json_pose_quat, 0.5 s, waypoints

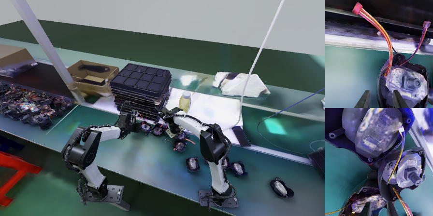R 328 -95 79, 9 -22 -97, 56 -80 23, 18. L 415 177 55, 64 -34 -69, -26 -94 22, 26. Camera -118 -3 831, 68 1 -73, 4 -100 2
{"right": {"position": [0.328, -0.095, 0.079], "rotation": [0.118, 0.948, 0.297, 0.012], "gripper": 0.018}, "left": {"position": [0.415, 0.177, 0.055], "rotation": [0.152, 0.915, -0.080, 0.364], "gripper": 0.026}}

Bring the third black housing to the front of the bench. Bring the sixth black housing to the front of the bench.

{"right": {"position": [0.341, -0.098, 0.049], "rotation": [0.108, 0.948, 0.299, 0.030]}, "left": {"position": [0.432, 0.172, 0.051], "rotation": [0.145, 0.905, -0.072, 0.392]}}
